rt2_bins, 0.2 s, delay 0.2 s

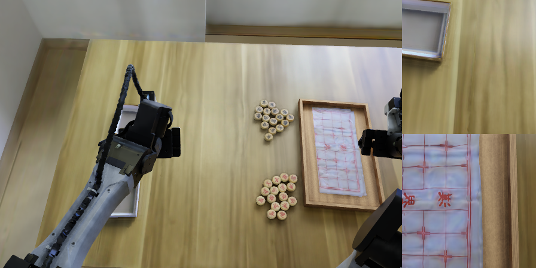R 394 -436 154, 48 -2 -88, -6 -100 -1, 92. L 355 145 225, 63 4 -77, 6 -100 0, 93. Camera -55 17 959, 50 2 -87, 4 -100 0

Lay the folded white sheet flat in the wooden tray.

0 128 128 128 128 128 128 0 128 128 128 128 128 128 0
